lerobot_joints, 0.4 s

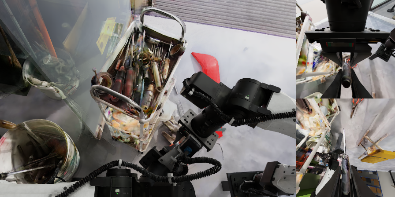R joints 54 85 73 -64 -28 103, 112 -11 473, -26 45 -86, -73 -67 -13, 24. L joints -93 63 49 -36 -39 -27, 90 9 497, 60 -54 -59, -73 -67 -12, 20. Camera 0 106 1044, 41 -6 -91, -6 -100 4
{"right_j1.pos": 53.9, "right_j2.pos": 84.6, "right_j3.pos": 72.8, "right_j4.pos": -64.5, "right_j5.pos": -28.1, "right_j6.pos": 102.9, "right_grip.pos": 25, "left_j1.pos": -92.7, "left_j2.pos": 62.8, "left_j3.pos": 49.4, "left_j4.pos": -35.6, "left_j5.pos": -38.6, "left_j6.pos": -27.2, "left_grip.pos": 21}

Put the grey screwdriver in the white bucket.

{"right_j1.pos": 53.9, "right_j2.pos": 85.0, "right_j3.pos": 73.2, "right_j4.pos": -64.8, "right_j5.pos": -28.0, "right_j6.pos": 102.8, "right_grip.pos": 42, "left_j1.pos": -92.8, "left_j2.pos": 62.8, "left_j3.pos": 49.4, "left_j4.pos": -35.9, "left_j5.pos": -39.1, "left_j6.pos": -27.2, "left_grip.pos": 9}
